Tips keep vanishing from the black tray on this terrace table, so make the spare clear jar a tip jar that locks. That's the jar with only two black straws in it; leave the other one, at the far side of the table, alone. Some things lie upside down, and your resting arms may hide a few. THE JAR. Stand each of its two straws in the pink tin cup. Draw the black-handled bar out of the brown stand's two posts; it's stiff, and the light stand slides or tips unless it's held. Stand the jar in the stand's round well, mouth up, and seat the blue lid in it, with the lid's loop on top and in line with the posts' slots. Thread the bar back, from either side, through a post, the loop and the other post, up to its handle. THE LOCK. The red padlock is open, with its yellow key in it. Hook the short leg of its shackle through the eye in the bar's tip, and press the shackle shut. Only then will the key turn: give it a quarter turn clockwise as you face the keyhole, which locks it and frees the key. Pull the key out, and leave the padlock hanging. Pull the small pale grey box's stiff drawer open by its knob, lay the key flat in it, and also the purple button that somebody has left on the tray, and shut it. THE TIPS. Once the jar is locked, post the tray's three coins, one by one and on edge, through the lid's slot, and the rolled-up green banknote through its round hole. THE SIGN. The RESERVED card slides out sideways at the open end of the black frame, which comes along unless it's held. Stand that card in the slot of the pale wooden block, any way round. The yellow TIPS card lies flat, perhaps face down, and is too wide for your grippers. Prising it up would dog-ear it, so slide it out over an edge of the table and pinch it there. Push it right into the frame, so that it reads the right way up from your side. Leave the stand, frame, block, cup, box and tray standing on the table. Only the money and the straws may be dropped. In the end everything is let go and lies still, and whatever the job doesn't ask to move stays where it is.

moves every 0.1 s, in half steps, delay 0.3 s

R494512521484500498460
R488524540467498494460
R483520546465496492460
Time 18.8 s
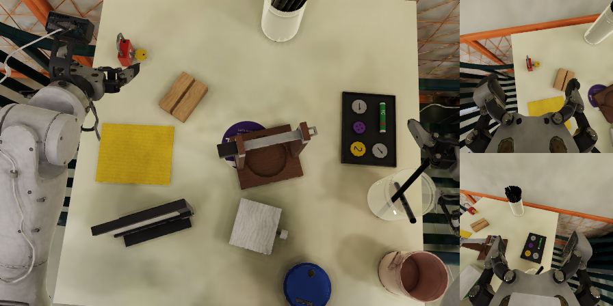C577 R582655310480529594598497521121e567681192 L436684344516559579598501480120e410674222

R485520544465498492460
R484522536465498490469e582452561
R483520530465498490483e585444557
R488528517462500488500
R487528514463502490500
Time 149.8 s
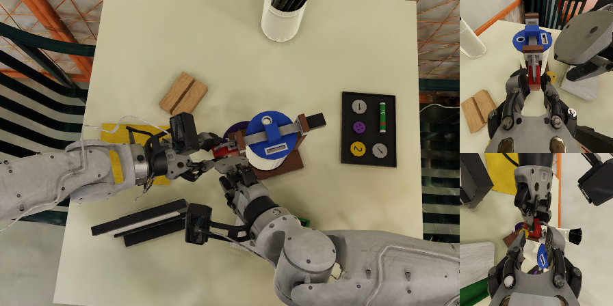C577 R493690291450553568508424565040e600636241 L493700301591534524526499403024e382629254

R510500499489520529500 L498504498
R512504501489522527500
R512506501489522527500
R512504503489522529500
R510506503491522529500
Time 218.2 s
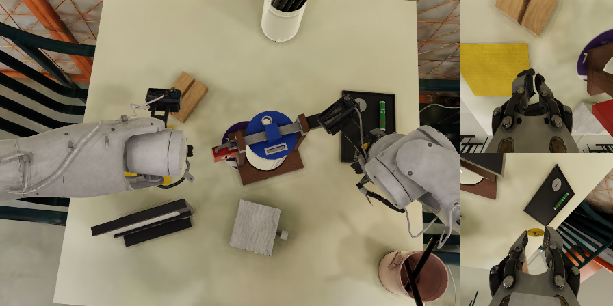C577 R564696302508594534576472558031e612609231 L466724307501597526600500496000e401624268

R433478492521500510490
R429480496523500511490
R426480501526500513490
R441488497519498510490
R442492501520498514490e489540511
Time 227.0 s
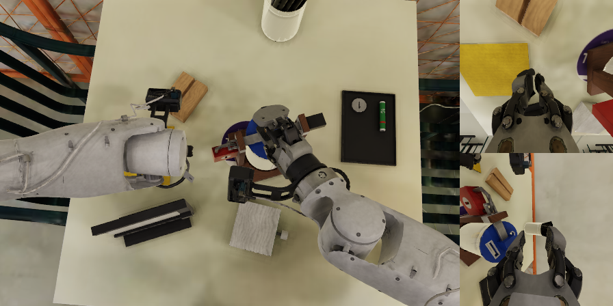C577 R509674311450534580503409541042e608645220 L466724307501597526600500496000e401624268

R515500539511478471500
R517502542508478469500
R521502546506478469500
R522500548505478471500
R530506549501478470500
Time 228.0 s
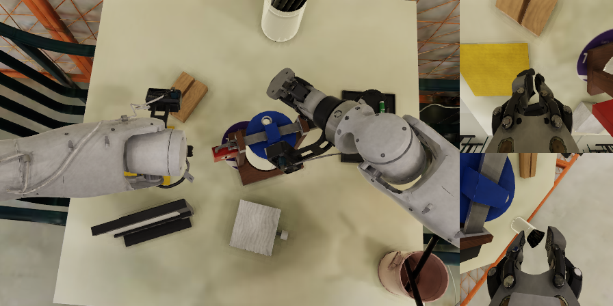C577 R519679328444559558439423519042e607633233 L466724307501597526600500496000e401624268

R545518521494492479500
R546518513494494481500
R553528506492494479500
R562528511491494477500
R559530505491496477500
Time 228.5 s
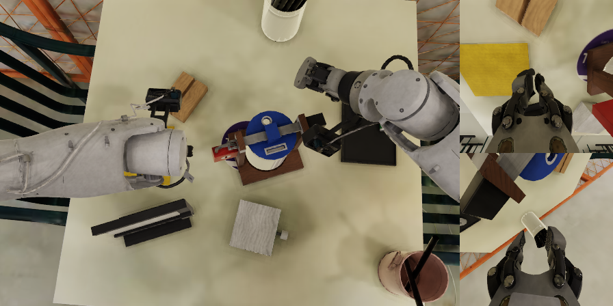C577 R533685335454575547420442515042e605627239 L466724307501597526600500496000e401624268

R561532503494500479500e496498504
R562536497492500479500e498502502
R540526497494500487500
R536530498496504484500
R544540497498506480500
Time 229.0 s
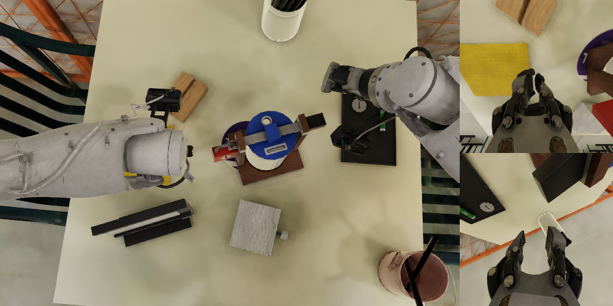C577 R549694336469587539409461516042e604624241 L466724307501597526600500496000e401624268

R552548498495506478500
R532534496496504486500
R526540499498508484500
R530550503500510480500e484500518
R528556499498510480500e482500520
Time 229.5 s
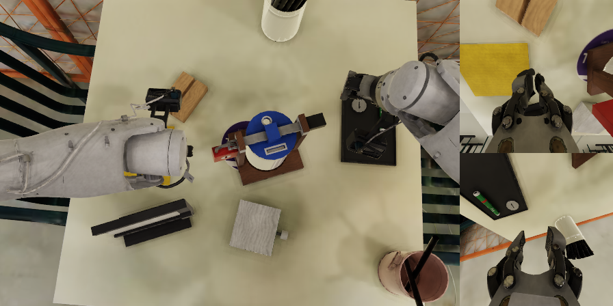C577 R561702335484591537405475521042e603624242 L466724307501597526600500496000e401624268

R520534500500506486500
R510526503501504490500
R510530499501506490500
R508530497501506490500
R506526497499504492500e487498514
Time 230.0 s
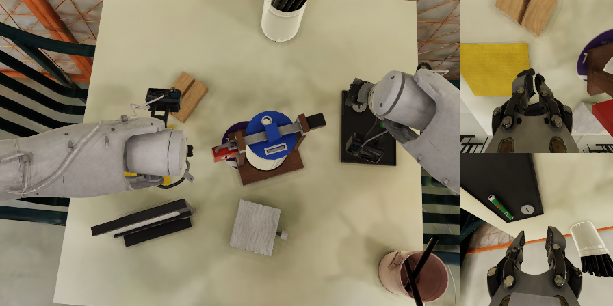C577 R569712336502593538405490529042e600625245 L466724307501597526600500496000e401624268

R504520500499504494500e487494514
R506512503501502494500
R504512502502502496500
R504514500500504496500
R504516498500504496500
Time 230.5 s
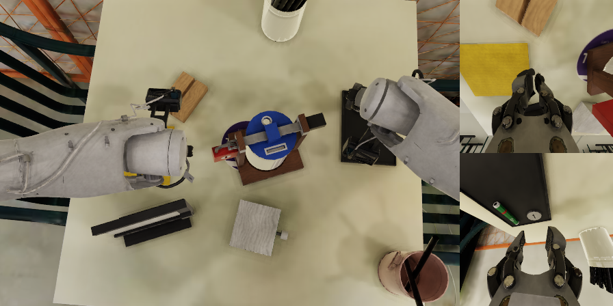C577 R571718336510592538406497534042e597626248 L466724307501597526600500496000e401624268

R500512500
R496506498
R494502501
R494500501
R494500501
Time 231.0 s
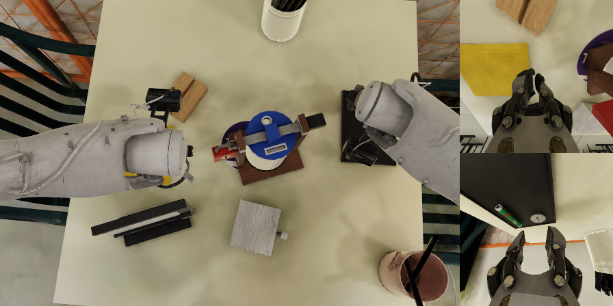C577 R573721336515591538407500536042e596628248 L466724307501597526600500496000e401624268

R496500500
R496500500
R496500500
R496500500
R496500500
R496500500
R496502500
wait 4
R498512500
R498524502
R500520500
R500516500
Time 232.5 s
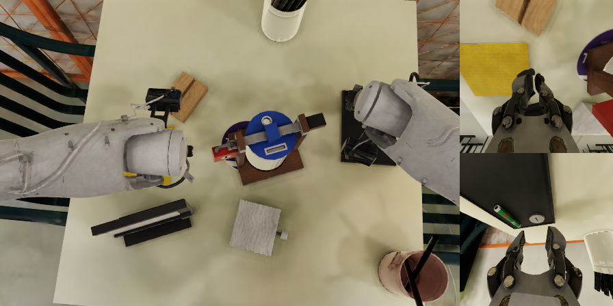C577 R572721336514591538407500536042e596628249 L466724307501597526600500496000e401624268

R498516502
R498518500
R500514500
R500512500e491496509
R500512500e491496509
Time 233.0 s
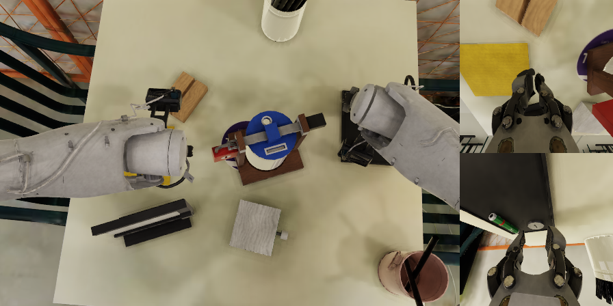C577 R572726337514591538407499536042e594630249 L466724307501597526600500496000e401624268

R504510502
R504510502
R502508498
R500504498
hold
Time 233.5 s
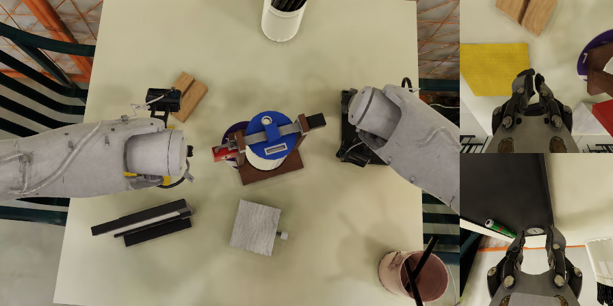C577 R572729337514591538407499536042e592631251 L466724307501597526600500496000e401624268

hold
R502500498
R502496498
R502498498500500498460
R502498500500500498460
R502498500500500498470
R500498500500500500470
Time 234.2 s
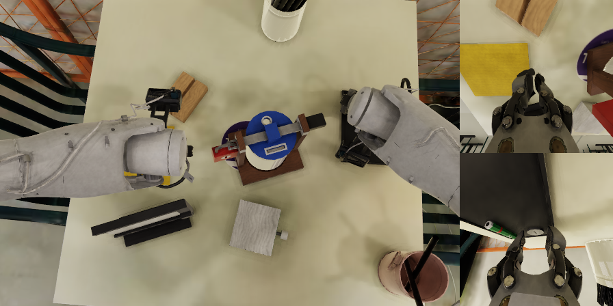C577 R572729337514591538407499536037e592631251 L466724307501597526600500496000e401624268

R500498500500500500470
R500476500
R500456500
R496428500501498510490
R491414495502496518490
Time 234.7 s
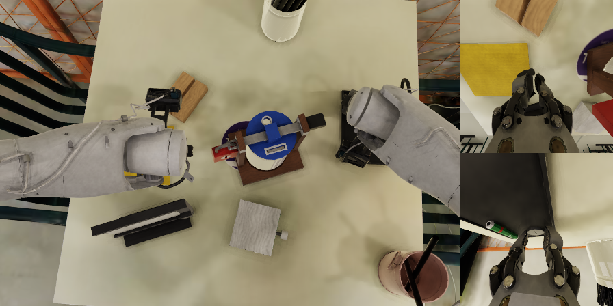C577 R572729336515591538407500536031e593630250 L466724307501597526600500496000e401624268

R477400491503496530490
R462394486504494536490
R449402492508498537490
R441412499510504537490
R432430504512506537490
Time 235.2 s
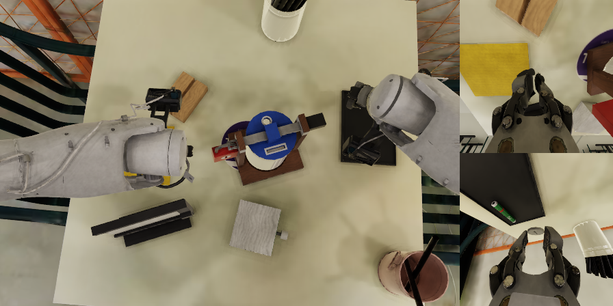C577 R567710334499593538407485533031e601622245 L466724307501597526600500496000e401624268

R428442508512510537490
R430456504512512533490
R434462504512514531490
R458478499506508521490
R458480499506510521490e503508494
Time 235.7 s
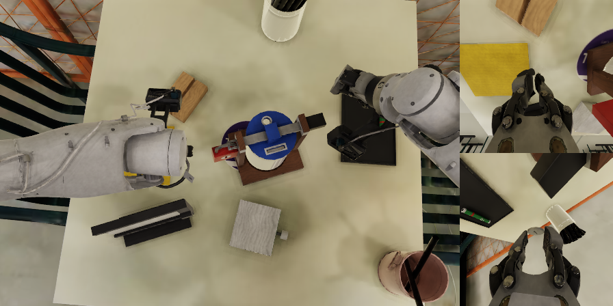C577 R550691335471583548419452535031e607621238 L466724307501597526600500496000e401624268

R448472502511518527490e503514492
R439470493511518529490
R444476486508520531490
R450476484508522531490
R452478481505522530490
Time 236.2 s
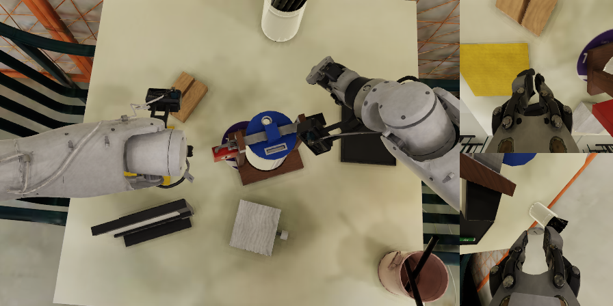C577 R537684336460570560439431539031e608625235 L466724307501597526600500496000e401624268

R455482477503522530490
R459482475503522530490
R460488468501522530490
R464492468499522530490
R468498465495522529490
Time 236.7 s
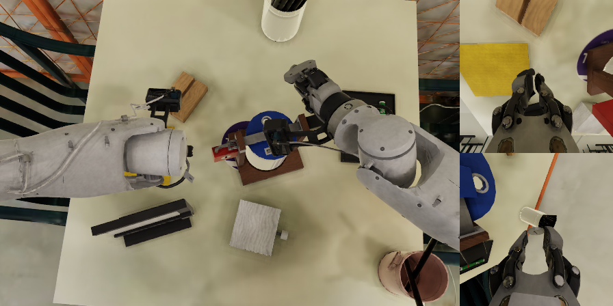C577 R526678333457555572466417544031e608631233 L466724307501597526600500496000e401624268

R472500467495524529490
R476500465495524529490e488540485
R478502462493522529490e488540485
R484502464491524529490
R486502465491524529490
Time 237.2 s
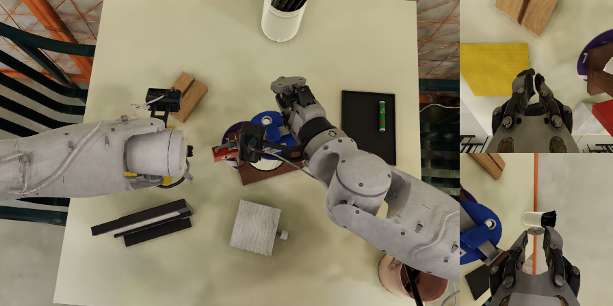C577 R518676326461544581500412548031e607638230 L466724307501597526600500496000e401624268

R488500465491522529490
R490500465489522527490
R494500468489524527490
R494500468489524529490
R498506468487522528490
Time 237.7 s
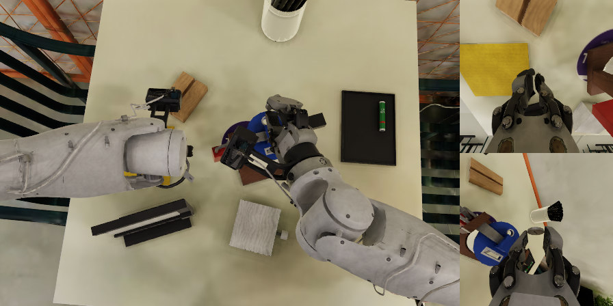C577 R515676317470541586537422550031e604647227 L466724307501597526600500496000e401624268

R500508468487522528490
R505510469487524526490
R503514470487524526490
R503516471487522528490e486530480
R505518473485522526490e485528476
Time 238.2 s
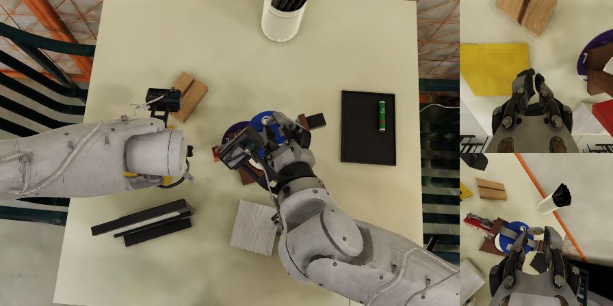C577 R516677310480544587566440545031e601653224 L466724307501597526600500496000e401624268

R507520475483524526490
R505516477485524526490
R502518486492514515490
R498518496498504504490e489520477
R500518500e489520477
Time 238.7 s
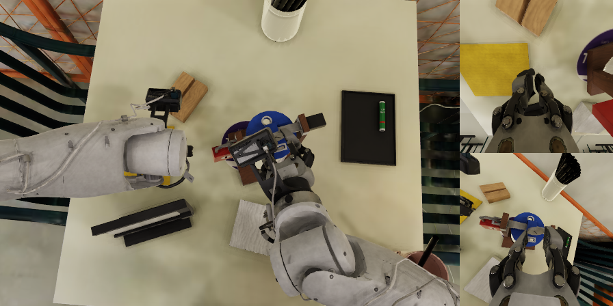C577 R518682303488552585586464535031e597659220 L466724307501597526600500496000e401624268

R500518498
R502514500
R502514500
R502514500e492514481
R502512500e492514481
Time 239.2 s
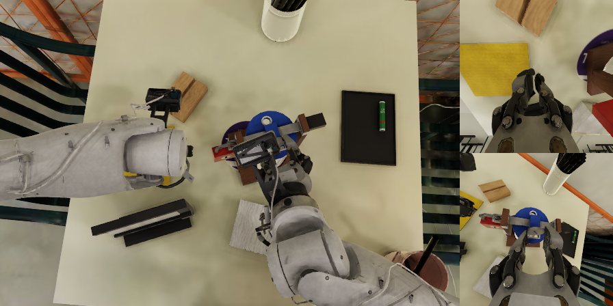C577 R518686302489553584589468532031e595663217 L466724307501597526600500496000e401624268

R500504500
hold
hold
hold
R502500500
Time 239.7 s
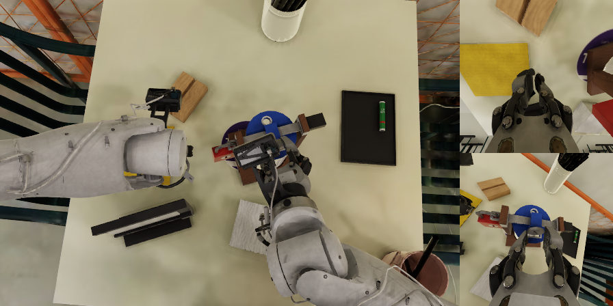C577 R518689302489553584589468532031e594665214 L466724307501597526600500496000e401624268

R502502498
R502502498
R502502498
R502504498e494508487
R502504498e494510485
R500506498
R500504500
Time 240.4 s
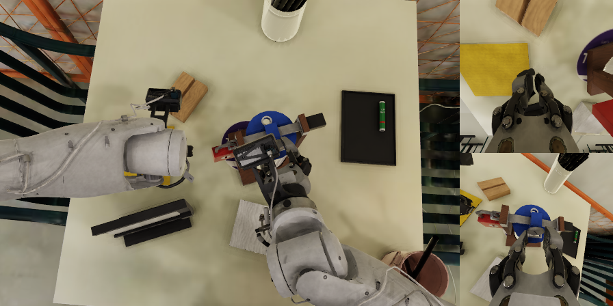C577 R518689301489553584589468532031e594665213 L466724307501597526600500496000e401624268

R500504500
R500504502
R500504500
R500506500
R500506500
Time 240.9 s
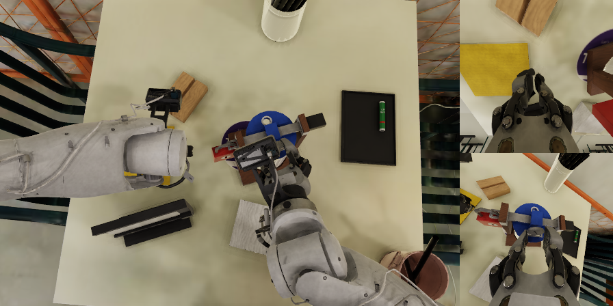C577 R518690301489553584589468532031e593666211 L466724307501597526600500496000e401624268

R500508500e493508489
R500504498e493508489
hold
hold
hold
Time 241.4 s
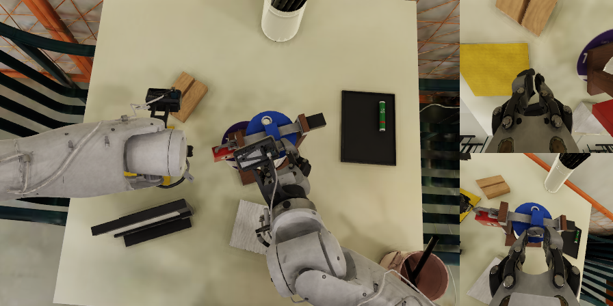C577 R518691301489553584589468532031e593667210 L466724307501597526600500496000e401624268

hold
R500502500
R500504500
R500504500
R500504500
R500502500500500500514
R500502500500500500513
R500502500500500500511
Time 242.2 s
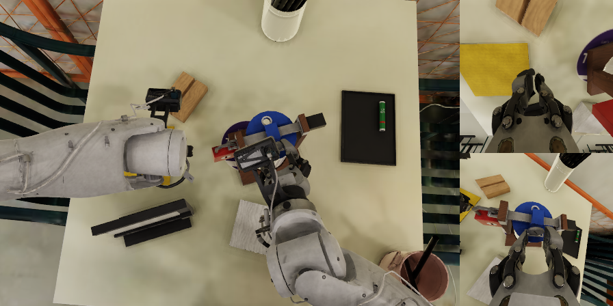C577 R518692301489553584589468532031e592667209 L466724307501597526600500496000e401624268

hold
R502504498
R502504498
hold
hold
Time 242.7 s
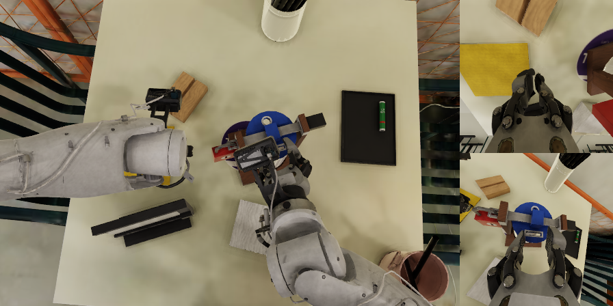C577 R518692301489553584589468532042e592667209 L466724307501597526600500496000e401624268

hold
R500476498500498498500
R498450498502496496500
R489438507513486488486
R483446512518476480486
R481460510517474476491
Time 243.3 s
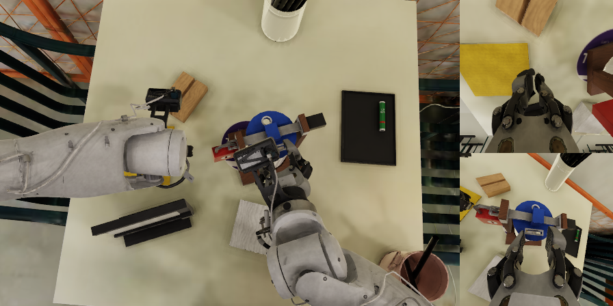C577 R518690300489554583589467533042e593667210 L466724307501597526600500496000e401624268

R480462514518474478500
R478470517518474478500
R482474520517476476500
R484484522517476474500
R487488524517476474500e507488511
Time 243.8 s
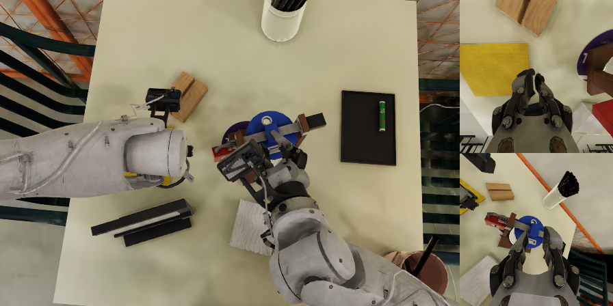C577 R514679303480545587573448544029e596663215 L466724307501597526600500496000e401624268

R489492523515476474500e509488509
R491492525515476476500
R495492525515476474500
R497494525513476474500
R497492525513476474500
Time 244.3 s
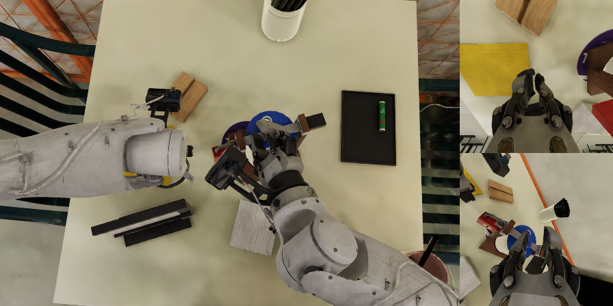C577 R509677307470540587550429550029e598660218 L466724307501597526600500496000e401624268

R499492524513478474500
R502494516508486485500
R502494514509488487500
R500496514508482481500
R502496514508484483500
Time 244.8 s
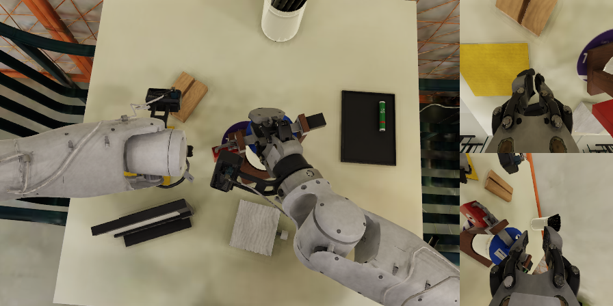C577 R508676313459538583520415548029e602654222 L466724307501597526600500496000e401624268

R506494515508486483500
R504500514506482479500
R506496515506484481500
R505494511505492491500
R503496506
